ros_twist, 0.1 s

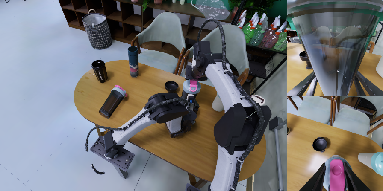R 479 18 207, 55 15 -82, 31 -95 3, 45. L 444 -4 62, 98 22 2, 22 -97 4, 76. Camera -119 3 714, 56 28 -78, 46 -89 0

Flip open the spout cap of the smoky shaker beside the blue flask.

right_twist: {linear: {x: -0.006, y: 0.000, z: -0.004}, angular: {x: 0.00, y: 0.00, z: 0.00}}
right_gripper: {position: 0.040}
left_twist: {linear: {x: 0.000, y: 0.000, z: 0.000}, angular: {x: 0.00, y: 0.00, z: 0.00}}
left_gripper: {position: 0.050}
